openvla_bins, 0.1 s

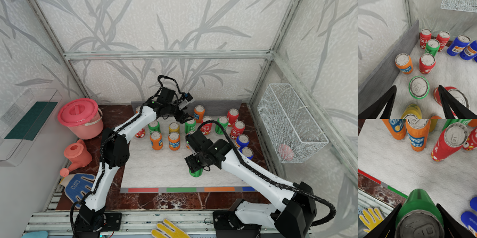R 75 192 758, -19 35 92, 87 -37 32, 65. L 53 -33 923, 76 12 64, 39 70 -60, 77. Camera 877, -1 -64 -77

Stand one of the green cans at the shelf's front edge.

127 132 129 127 128 128 134 129 129 130 128 128 129 207
